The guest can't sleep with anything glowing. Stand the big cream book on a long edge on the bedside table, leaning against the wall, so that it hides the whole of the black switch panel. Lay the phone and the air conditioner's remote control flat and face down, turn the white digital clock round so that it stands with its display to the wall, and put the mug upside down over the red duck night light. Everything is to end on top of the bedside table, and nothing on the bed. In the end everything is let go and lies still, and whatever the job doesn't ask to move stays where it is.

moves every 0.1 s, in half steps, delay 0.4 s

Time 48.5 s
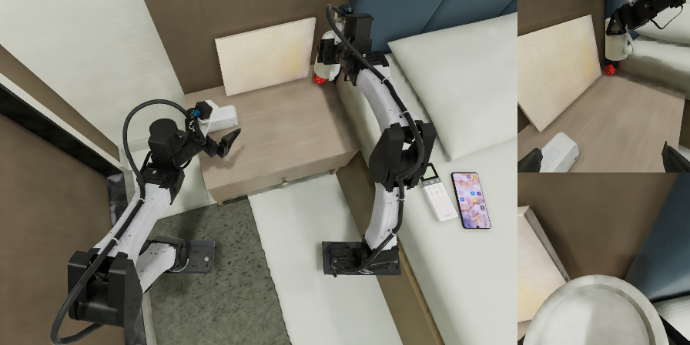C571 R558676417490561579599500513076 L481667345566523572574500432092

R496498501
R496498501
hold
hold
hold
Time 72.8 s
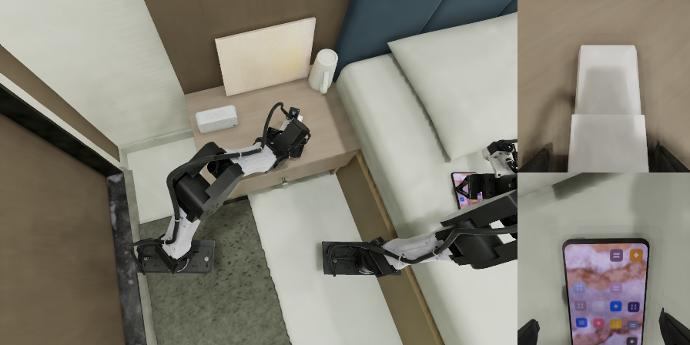C571 R652691306498598520600502501091 L525719357518576563595503469081

L517416516513498486500
L516434514509498487500
L514440513509498487500
L516440512509498487500
L516438514509498487500
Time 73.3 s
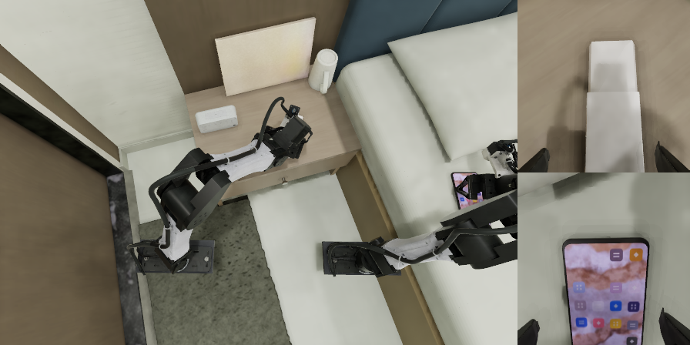C571 R652691306498598520600502501091 L524710354517577562595505468081

L514444513510500489500
L510462508506500492500
L502486501
hold
L500504500
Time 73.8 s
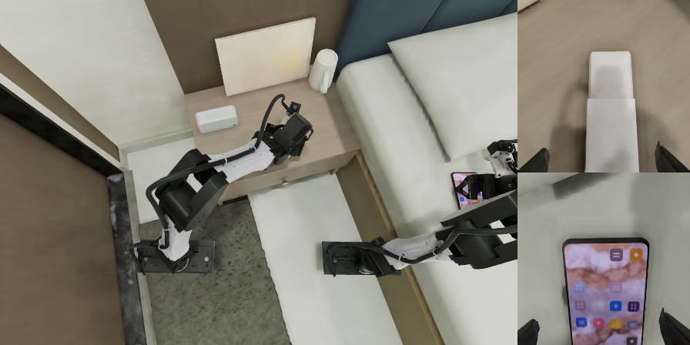C571 R652691306498598520600502501091 L525704356519575564595503468081

L500504500
L500504500
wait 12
R502502501
R503506503
R507510502500502500500
R509516504501504502500
R509516504
R507518504
R505516503
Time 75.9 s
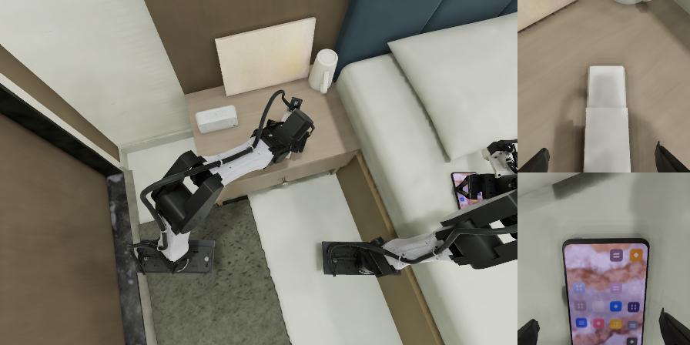C571 R652691306498598521600502501091 L526702356521573565595502468081

R502514501
R502512501
R502512501
R503510503
R502510501
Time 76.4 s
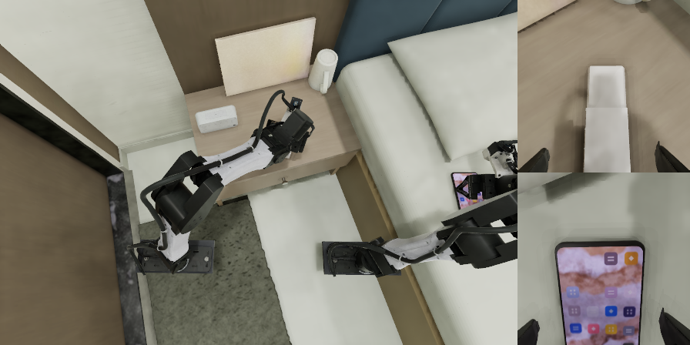C571 R653692306498598521600502500091 L526702356521573565595502468081

R502508501
R502504501
hold
hold
hold
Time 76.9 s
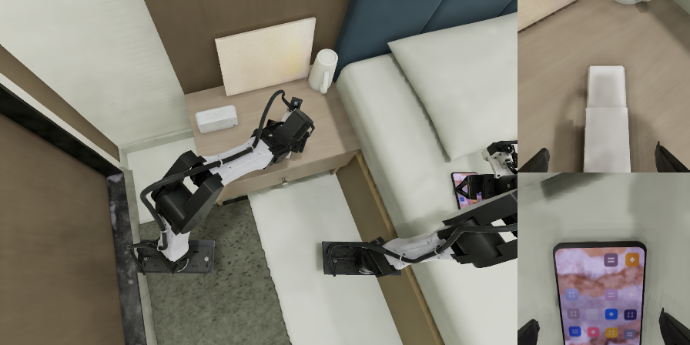C571 R654693307497598521600503500091 L526702356521573565595502468081

hold
R502506501501502498500
R502512499
R495518497
R495516497
R495516497
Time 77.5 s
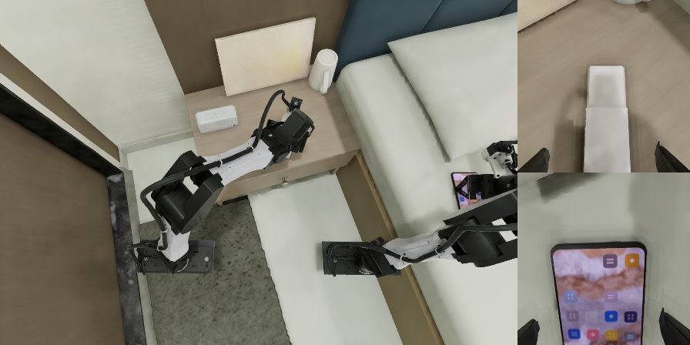C571 R654694307498598521600502499091 L526702356521573565595502468081

R496514499
R495516497
R495514497
R495512497
R493510496
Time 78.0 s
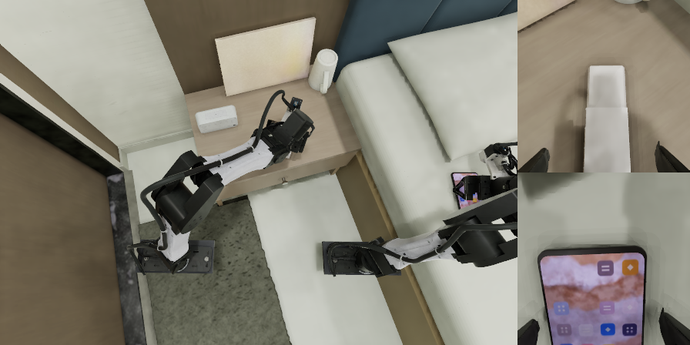C571 R654697307499598522600502498091 L526702356520573565595502468081

R490510494
R490510494
R490510494497500503460
R490510494499500502460
R488510495497500505460
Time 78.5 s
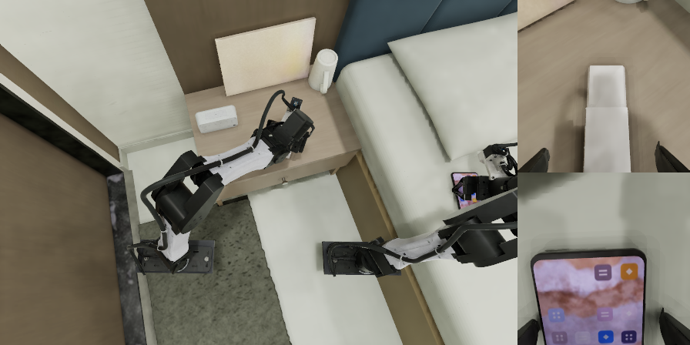C571 R655698307500598522600501498091 L526702356520573565595502468081

R488510495497498505460
R488508495497498505460
R488508495
R490508494
R491508496
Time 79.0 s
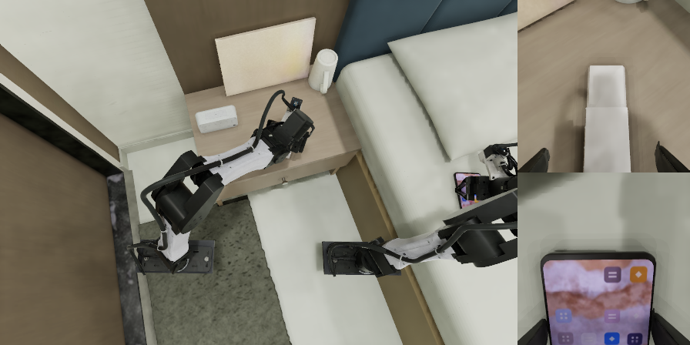C571 R655698307501597523600500498076 L526702356520573565595502468081

R491508496
R491508496
R491508496
R491508496
R491508496
R491488496
R491468496
R492438500499500502490
R504410507503502495490
R508386547526520489490 L503492497495500491512
R497376582544536488490 L507484494493500483512
R461364601561548503490 L516460483483502461506
R437348620571552510490 L520436480476500442500
R410354619573548526490 L521410476470500425500
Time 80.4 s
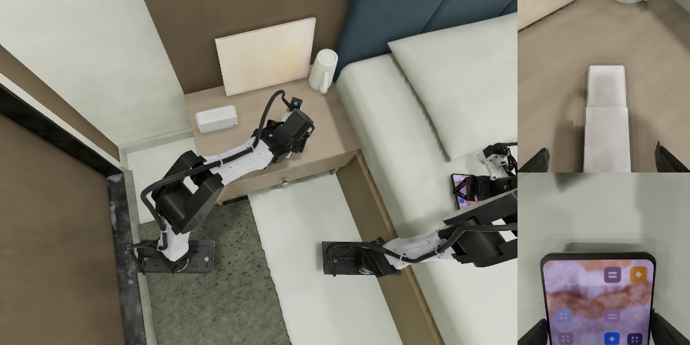C571 R651692306493598521600508495076 L526702356521574564595501468087

R389368612571542541490 L523396469467500416500
R372384604564532555490 L527402460464504412500
R365390600560524563490 L526414452458506414500
R355398594554516571490 L525420446455508415500
R347404586547510575490 L525418446455510415500
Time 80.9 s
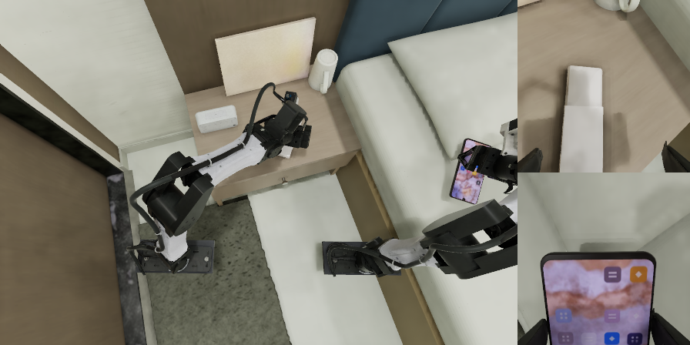C571 R643674324500586552595517473076 L529695355540572556591472470092

R338418576538500581490 L522414444455510415500
R334426567533494584490 L520414443453510415500
R331440555524486589490 L516418442449510418500
R328452546514480591490 L512422443446512421500
R326466532501470591490 L512434451449512431500
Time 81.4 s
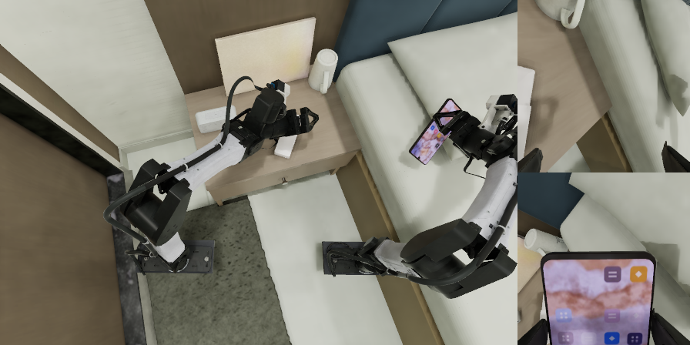C571 R619662345481560578578557474076 L535678352576548544561423480092

R326476521493464591490 L514448459452510442500
R341486509485458583490 L524480475460508467500
R358506503472456576490 L536512488470506487500
R398506496472464559490 L538522494481506497500
R426496493478474543490 L531502498493502496500
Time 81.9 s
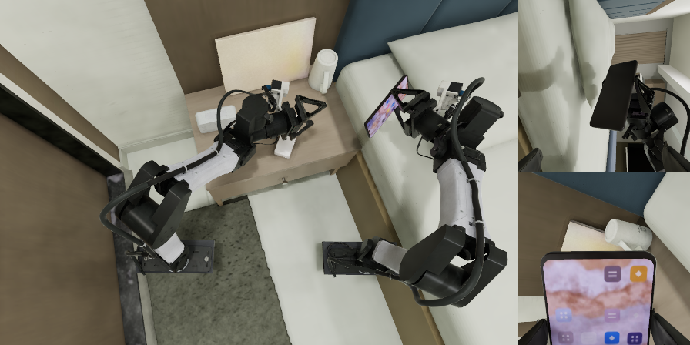C571 R586658359449529581543590494076 L541659347593507535509400495092

R459480494488484526490 L516488498
R476474496495492514490 L510488497
R487472499502496506490 L506490498
R489470499506496500490 L504490499
R490468501510496499490 L503490497
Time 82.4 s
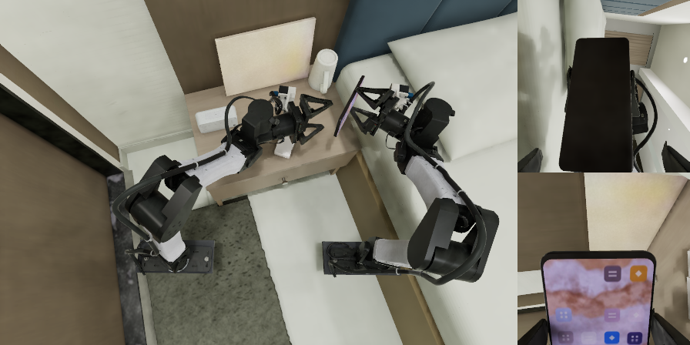C571 R563663360424511564504599488076 L546660345595503531500401511092

R490468501510496497490 L503490497
R492470500510496497490 L503492497
R494472502510498497490 L501494498
R499470502510500497490 L502494499
R499472504510500497490
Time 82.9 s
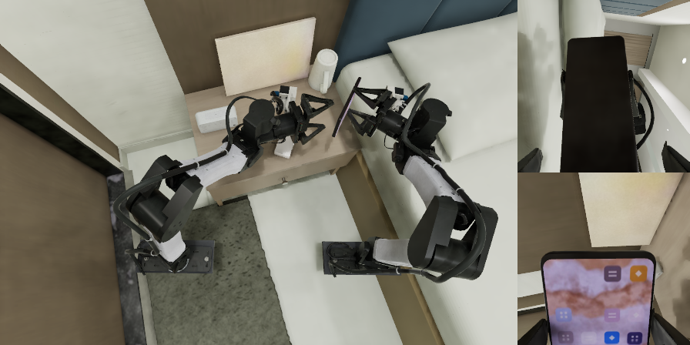C571 R563663360423511563501599484076 L547659345595503532499401511092

R501476504508500498490
R501484502
R500494500
hold
hold
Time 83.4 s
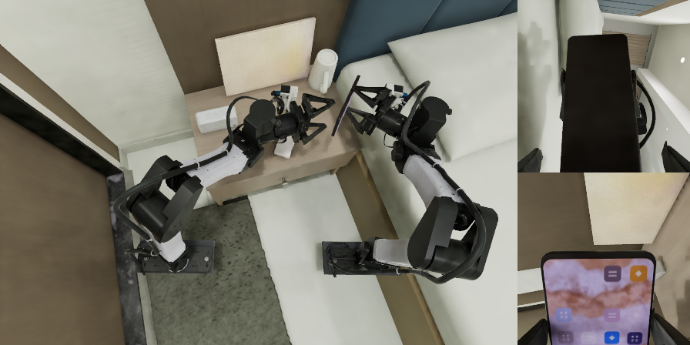C571 R562660360422510562502599487076 L547658345595502532498401511092

hold
R491502496
R480504493
R468504488
R468510488
R477520492494506502490
R484530494490508503490
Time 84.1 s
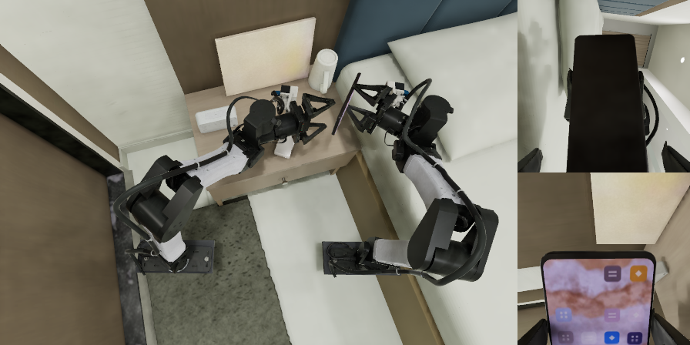C571 R560658360421509561503599489076 L547658345595502532498401511092

R486536495488510503490
R486534495488508501490
R484534494488506501490 L501500496
R481534491488504501490 L502500491
R477534490488502503490 L504500491501506502500
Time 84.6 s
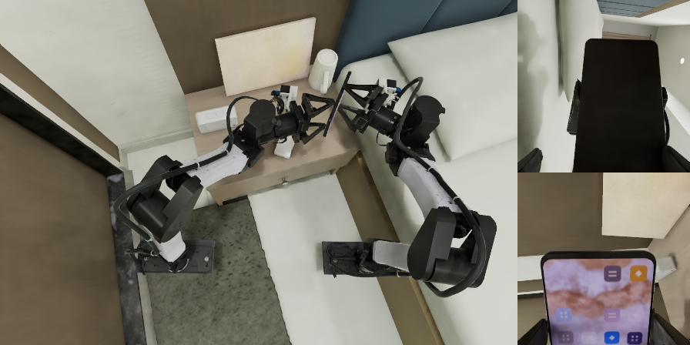C571 R554655358421507561504600494076 L547658346594502533498401511092

R474536488488500503490 L505500488501506502500
R476536488488498501490 L507500486501508502500
R480534489490498501490 L508498483502508501500
R482534488490498501490 L510498483502508501500
R482534488490496501490 L509498481502508501500
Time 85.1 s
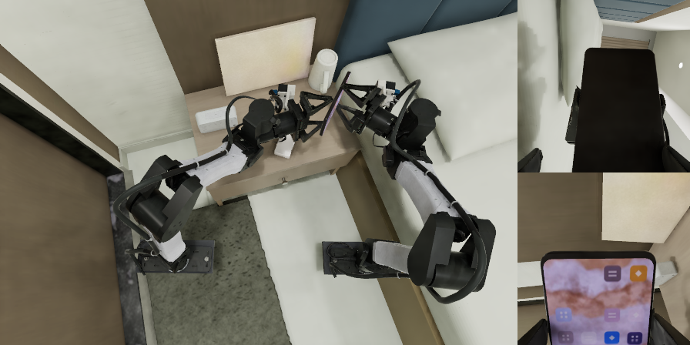C571 R553655358423507564503600493076 L546659347594502535498401511092

R482534488490496501490 L510498483502508499500
R482534488490496501490 L510498483502508499500
R482532488490496501490 L510498483502508501500
R482534488490496501490 L510498483502508501500
R494532491490496501490 L510498483502508499500
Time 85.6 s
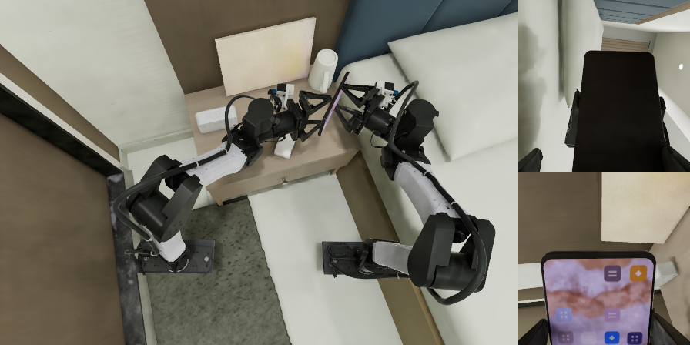C571 R552656358424507564503600493076 L545659348593502536498401511092

R502534493490496501490 L510498483502508499500
R516532500490496501490 L510498483502508501500
R530532502490496501490 L508498483502508501500
R527530507492498500490 L507498488502506499500
R528528513494500500490 L501496496
R529526517494502500490 L497496503
R532524518494502500490 L496496507
R529522517494502500490 L493496512500494500500
R524520514494502500490 L490498517500492500500
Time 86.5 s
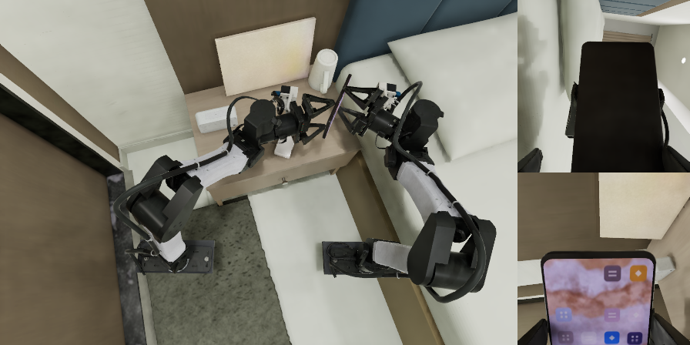C571 R555657357422508562503600491076 L547659345595503531499401511092

R524520514 L490500517500492500500
R526520514 L490500517500492500500
R529522515494502502490 L491500515498492501500
R522522513494502502490 L492500510498494501500
R517522510494502502490 L494500510
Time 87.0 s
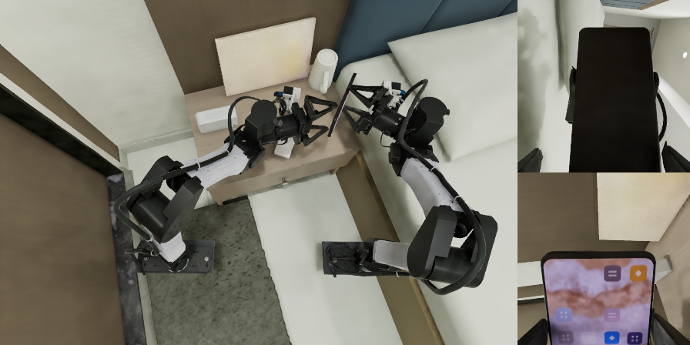C571 R558657358421508561503600491076 L548659343596502528499401510092

R513518509 L496500507
R513518509 L495500505
R513518509 L495498503
R513518511 L497498503
R511516510 L497498503
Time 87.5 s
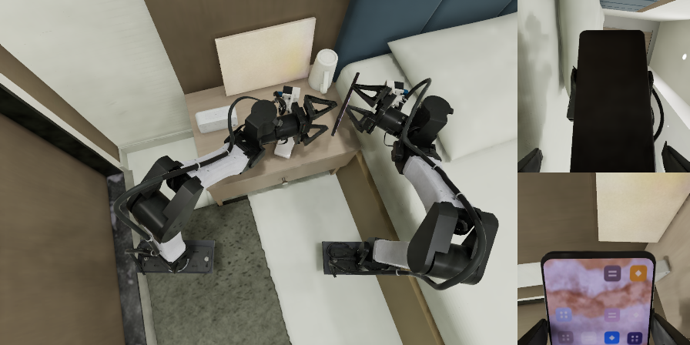C571 R560657359421508561503600490076 L548659344595502530499401510092

R507508504 L498496501
R502502501
hold
L499496498
hold
